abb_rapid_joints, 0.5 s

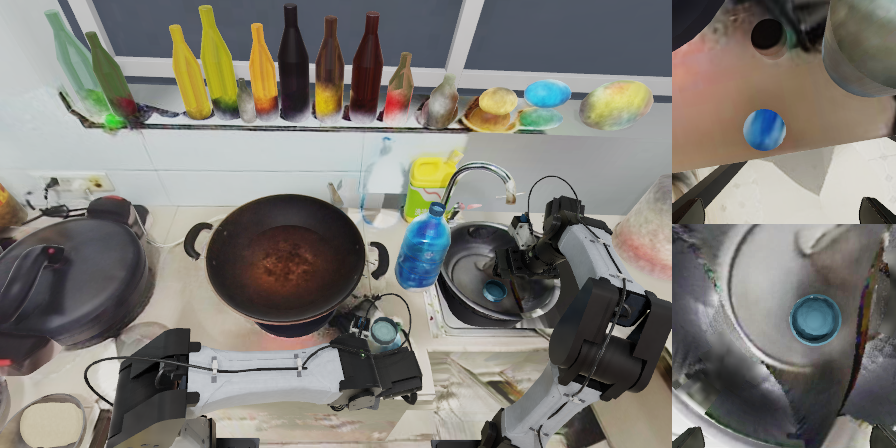R joints -22 103 85 -57 -7 -22, 372 -407 295, 28 2 -96, 2 -100 -1, 85. L joints -77 93 68 -62 -21 -63, 126 7 277, 37 3 -93, -21 -97 -11, 80. Camera -102 48 988, 66 -2 -75, 0 -100 3
T_ROB_R: MoveAbsJ [-22.1,103.0,84.6,-56.8,-6.9,-22.2], vmax, fine, tool0;
T_ROB_R: g_MoveTo 84.7;
T_ROB_L: MoveAbsJ [-77.3,92.6,68.3,-62.4,-21.5,-63.2], vmax, fine, tool0;
T_ROB_L: g_MoveTo 79.6;

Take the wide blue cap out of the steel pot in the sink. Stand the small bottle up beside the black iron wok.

T_ROB_R: MoveAbsJ [-24.7,114.4,84.8,-47.5,-6.4,-25.5], vmax, fine, tool0;
T_ROB_R: g_MoveTo 84.6;
T_ROB_L: MoveAbsJ [-75.4,102.9,95.2,-77.5,-18.3,-68.7], vmax, fine, tool0;
T_ROB_L: g_MoveTo 81.6;
